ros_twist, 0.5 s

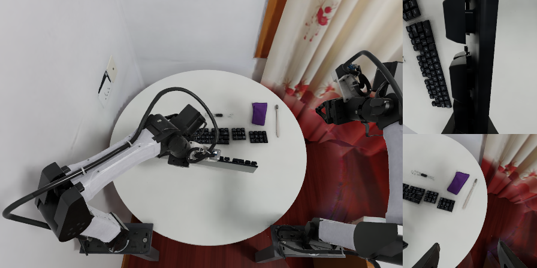R 325 -323 311, 63 18 -76, 29 -96 2, 61. L 241 85 159, 22 -20 -95, -95 17 -26, 22. Camera -105 40 871, 51 1 -86, 1 -100 0

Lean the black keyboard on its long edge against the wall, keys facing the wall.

right_twist: {linear: {x: 0.000, y: 0.000, z: 0.001}, angular: {x: 0.00, y: 0.00, z: -0.01}}
right_gripper: {position: 0.062}
left_twist: {linear: {x: 0.002, y: 0.007, z: -0.003}, angular: {x: 0.01, y: 0.01, z: 0.03}}
left_gripper: {position: 0.000}
